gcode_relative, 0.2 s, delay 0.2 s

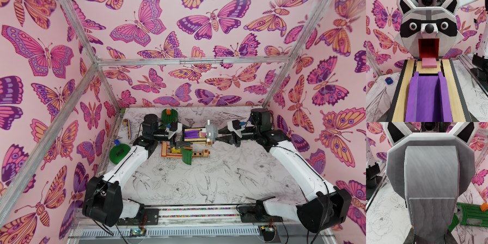R 264 -81 323, 8 97 -21, 98 -4 20, 27. L 273 40 309, -4 -100 -5, -97 5 -22, 66. Camera -105 73 888, 62 0 -78, -2 -100 -1

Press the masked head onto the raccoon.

T1 G91 G1 X-1.7 Y2.9 Z0.2 A0.3 B0.0 C0.6 S0.0
T2 G91 G1 X-2.7 Y-3.2 Z0.8 A-0.5 B-0.4 C-1.0 S25.3
